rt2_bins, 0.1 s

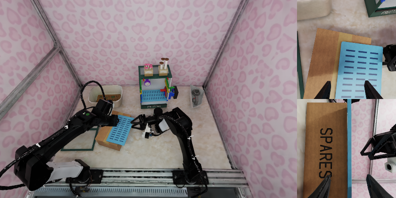R 290 42 94, -25 97 0, -1 0 100, 59. L 279 157 161, 47 -19 -86, -13 -98 14, 55. Camera -145 -62 880, 64 0 -77, 1 -100 0

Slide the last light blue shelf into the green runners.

0 128 130 128 128 128 129 91 128 128 128 128 128 128 101
